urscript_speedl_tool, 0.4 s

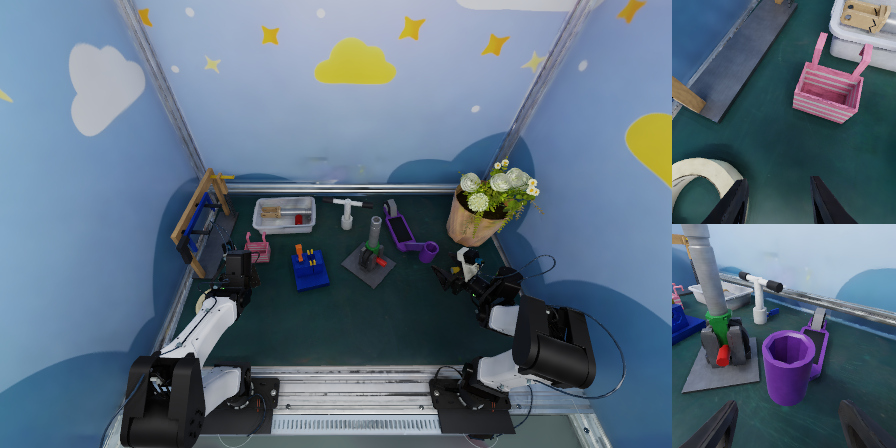R 338 732 473, -58 14 80, 81 -4 59, 70. L -296 763 449, -32 67 67, 91 1 42, 46. Camera 870, 0 76 65, 100 0 0

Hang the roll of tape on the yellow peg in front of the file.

speedl(in_tool([0.000, 0.000, 0.000, 0.00, 0.00, 0.00]), a=5) # right
rq_move(65) # right
speedl(in_tool([-0.051, -0.075, -0.026, -0.07, -0.18, 0.02]), a=5) # left
rq_move(127) # left
